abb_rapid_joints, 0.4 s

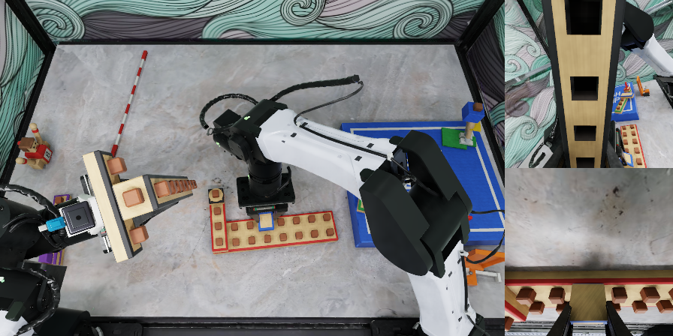R joints 47 127 97 -73 -11 39, 231 -17 44, -27 -3 -96, 10 -100 0, 30. L joints -7 37 16 30 64 17, 181 126 282, 30 -95 8, -85 -31 -42, 31. Camera -3 7 717, 45 0 -89, 0 -100 0
T_ROB_R: MoveAbsJ [47.0,126.8,97.0,-73.1,-10.9,39.2], vmax, fine, tool0;
T_ROB_R: g_MoveTo 30.4;
T_ROB_L: MoveAbsJ [-7.1,37.1,15.8,30.1,63.6,16.9], vmax, fine, tool0;
T_ROB_L: g_MoveTo 31.4;

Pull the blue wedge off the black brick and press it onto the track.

T_ROB_R: MoveAbsJ [47.0,126.8,97.0,-73.1,-11.0,39.4], vmax, fine, tool0;
T_ROB_R: g_MoveTo 51.6;
T_ROB_L: g_MoveTo 17.6;
